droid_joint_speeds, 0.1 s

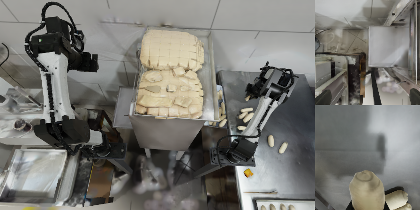R joints -28 153 109 -47 -3 -4, 418 -524 62, 1 6 -100, -41 -91 -6, 24. L joints 14 77 97 -84 5 12, 273 363 487, 45 2 -89, 1 -100 -2, 94. Camera -183 43 1047, 46 2 -89, 5 -100 0

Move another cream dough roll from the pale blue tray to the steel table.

[-0.01, 0.09, -0.02, 0.11, -0.02, 0.00, 0.76, 0.00, 0.00, 0.00, 0.00, 0.00, 0.00, 0.00]
